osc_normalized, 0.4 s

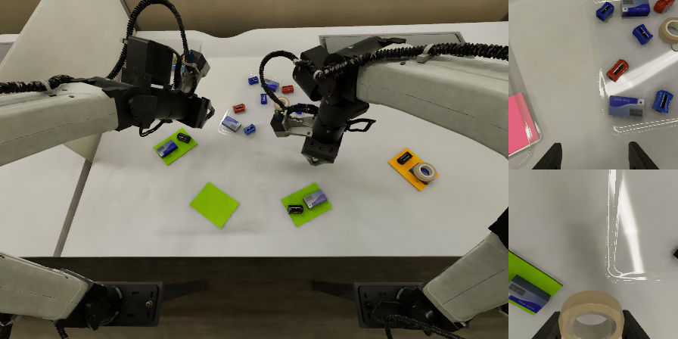R 314 -141 76, -1 -1 -100, 93 -36 0, 46. L 435 137 100, 57 -32 -76, -49 -87 0, 53. Camera 59 -7 541, 42 2 -91, 0 -100 -3

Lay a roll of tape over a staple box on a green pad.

[-0.267, -0.001, 0.009, 0.010, 0.004, -0.006, 0.26, 0.110, -0.262, 0.028, 0.001, 0.000, -0.088, -0.35]
